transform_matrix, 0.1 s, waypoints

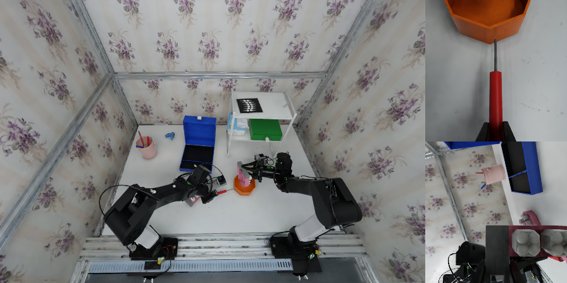R 316 -108 142, 28 94 -17, -28 -9 -96, 21. L 227 33 47, 16 -62 -77, -95 -31 6, 12. Camera -119 65 882, 63 -2 -77, -1 -100 1
right matrix: 0.918 -0.279 0.282 0.316 -0.317 -0.091 0.944 -0.108 -0.238 -0.956 -0.172 0.142; gripper: 0.021
left matrix: 0.275 -0.948 0.158 0.227 -0.724 -0.312 -0.615 0.033 0.633 0.055 -0.773 0.047; gripper: 0.012

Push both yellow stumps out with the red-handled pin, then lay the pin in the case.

right matrix: 0.916 -0.307 0.259 0.310 -0.300 -0.095 0.949 -0.105 -0.267 -0.947 -0.179 0.135; gripper: 0.000
left matrix: 0.230 -0.950 0.211 0.238 -0.695 -0.312 -0.648 0.026 0.681 0.002 -0.732 0.068; gripper: 0.000
